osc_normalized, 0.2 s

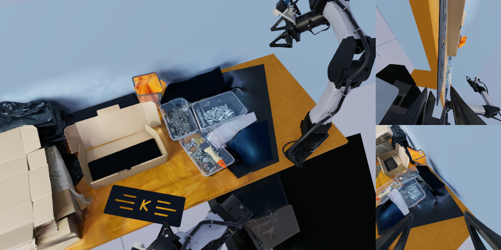R 326 -338 282, 63 46 -62, 57 -82 -3, 91. L 117 372 7, 79 -58 -22, 15 -16 98, 39. Camera -134 499 999, 43 -38 -82, -67 -75 0

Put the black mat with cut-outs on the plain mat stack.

[0.000, 0.000, 0.000, 0.000, 0.000, 0.000, -1.00, 0.028, -0.020, 0.002, -0.005, 0.000, -0.005, 0.15]
